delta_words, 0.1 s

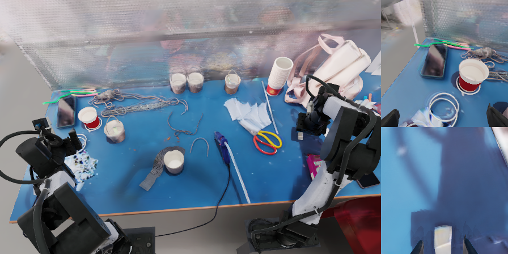R 441 801 494, 6 97 22, 96 0 -28, 37. L -453 674 405, -31 37 88, 94 -1 33, 88. Camera 828, -1 84 54, 100 1 0

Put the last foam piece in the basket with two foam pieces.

R left 1 down 13 near 2 tipnear 1 close 1 L right 0 tipaway 0 close 1
